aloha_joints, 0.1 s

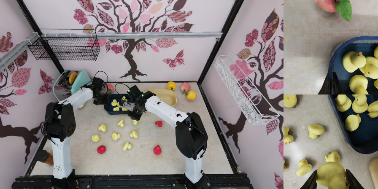R joints 38 113 95 -52 -7 -29, 351 -9 116, 21 30 -93, 92 -38 8, 49. L joints -11 127 102 -44 3 -12, 501 205 51, 34 -10 -93, 2 -99 12, 6. Camera -64 -53 796, 65 -1 -76, -2 -100 0
[-0.185, 2.219, 1.781, -0.774, 0.048, -0.216, 0.06, 0.655, 1.965, 1.656, -0.912, -0.117, -0.512, 0.52]

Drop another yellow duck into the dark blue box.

[-0.185, 2.219, 1.781, -0.774, 0.048, -0.216, 0.00, 0.619, 2.077, 1.803, -0.870, -0.088, -0.402, 0.07]
